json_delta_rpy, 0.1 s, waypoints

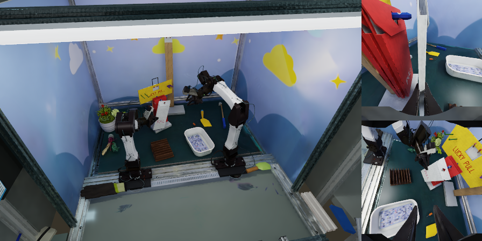R 280 -73 331, 20 70 -69, 96 -1 28, 33. L 361 139 163, 45 -87 -20, -89 -46 -1, 9. Camera -795 143 1051, 77 -12 -62, -15 -99 0

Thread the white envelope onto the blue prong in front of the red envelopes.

{"right": {"position": {"x": 0.0, "y": -0.2, "z": 0.1}, "rotation": {"roll": -0.2, "pitch": 0.3, "yaw": -0.4}}, "left": {"position": {"x": 11.8, "y": 5.1, "z": 2.3}, "rotation": {"roll": -0.7, "pitch": -1.4, "yaw": -0.5}, "grip": 0.00}}
